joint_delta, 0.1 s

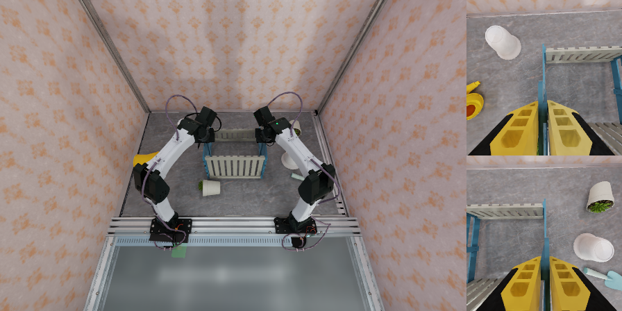R joints 27 99 98 -63 13 24, 380 -152 216, 47 -1 -88, 0 -100 1, 10. L joints -26 100 100 -63 -15 -27, 382 133 219, 49 1 -87, 0 -100 0, 10. Camera -160 -4 985, 50 0 -87, 0 -100 -1

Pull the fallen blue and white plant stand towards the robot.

R514451440545524516490 L484464453547482498490
